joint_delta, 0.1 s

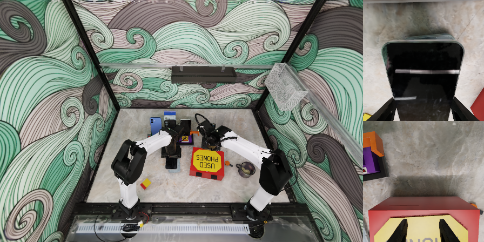R joints 38 100 79 -55 15 46, 321 -109 128, 36 -7 -93, -17 -99 0, 41. L joints -34 107 76 -58 0 -34, 282 114 60, 1 0 -100, 0 -100 0, 71. Camera -120 60 894, 64 0 -77, 0 -100 1

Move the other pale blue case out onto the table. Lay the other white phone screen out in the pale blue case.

R501501502502500498499 L500500500500500500459
